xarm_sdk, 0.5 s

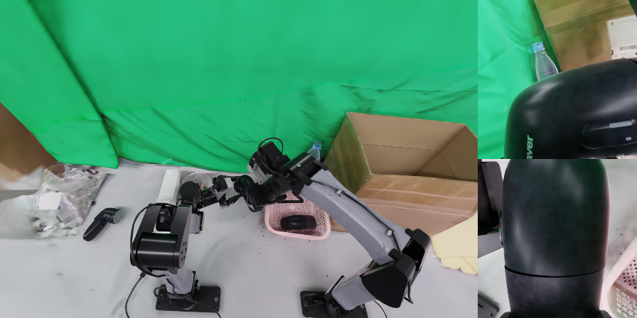R 251 26 218, 16 33 -93, 42 -88 -23, 53. L 326 79 177, 41 -91 2, -87 -40 -28, 59. Camera -66 78 817, 63 1 -78, 4 -100 1
right.set_servo_cartesian([250.6, 26.5, 218.1, -165.8, -16.4, 21.7])
right.set_gripper_position(489)
left.set_servo_cartesian([325.9, 79.5, 176.6, -86.2, -73.5, -159.3])
left.set_gripper_position(543)

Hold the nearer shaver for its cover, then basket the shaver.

right.set_servo_cartesian([253.7, 29.2, 218.8, -165.4, -17.3, 21.3])
right.set_gripper_position(624)
left.set_servo_cartesian([328.7, 81.1, 173.8, -87.3, -74.1, -157.0])
left.set_gripper_position(451)
